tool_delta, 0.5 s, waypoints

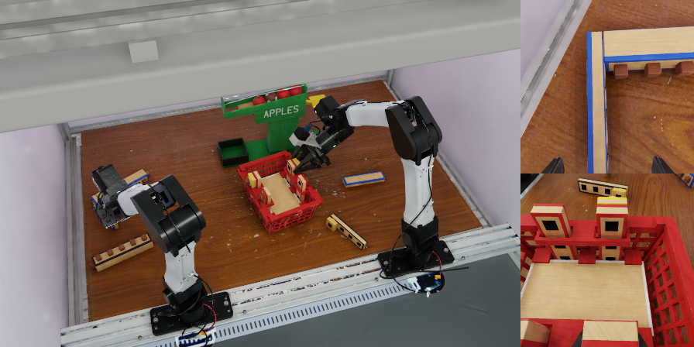R 113 1052 985, -78 52 -36, -42 0 91, 31. L -393 1098 851, -40 78 48, 78 2 63, 57. Camera 1164, 1 74 67, 100 -1 0

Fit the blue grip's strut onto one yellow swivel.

R502499501501501500469 L507497509501510498499
